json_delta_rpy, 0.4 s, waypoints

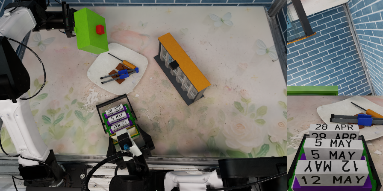R 128 76 89, 87 40 -30, 43 -90 3, 91. L 515 213 184, 22 -95 -20, 93 15 32, 3. Camera 14 -2 709, 38 3 -93, 3 -100 -3

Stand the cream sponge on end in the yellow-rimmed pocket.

{"right": {"position": {"x": 15.6, "y": 13.3, "z": 68.3}, "rotation": {"roll": 6.2, "pitch": 3.6, "yaw": 4.1}, "grip": 1.00}, "left": {"position": {"x": -0.2, "y": -0.6, "z": 0.2}, "rotation": {"roll": 0.1, "pitch": -0.1, "yaw": -0.2}, "grip": 0.00}}
